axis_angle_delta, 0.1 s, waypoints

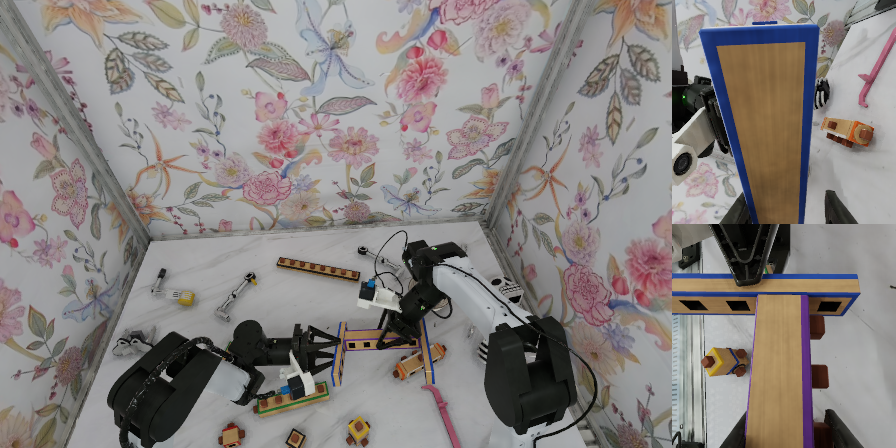R 288 -131 143, -23 62 -75, 90 -16 -41, 43. L 271 -30 133, -6 -100 3, -39 0 -92, 46. Camera -60 -28 866, 70 -3 -72, -6 -100 -2

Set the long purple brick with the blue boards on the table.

right position: 0.7 0.9 1.9; rotation: -0.67 0.38 -0.63 24.7; gripper: 0.0
left position: 1.9 6.0 -0.3; rotation: 0.29 0.81 0.51 4.9; gripper: 4.6
